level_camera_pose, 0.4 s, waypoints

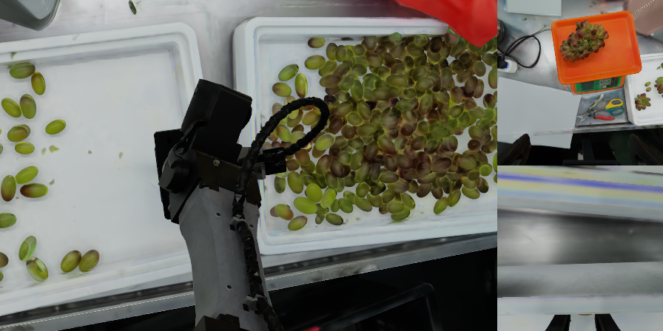R 342 1027 -26, 27 96 3, 13 -1 -99, 25. L -300 668 -114, -1 88 47, 100 -2 4, 93. Camera 1054, 39 92 -2, 92 -39 0
R586757244527596503513499401025 L425667221499588547600498504093

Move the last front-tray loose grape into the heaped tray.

R585752243528596504513500401024
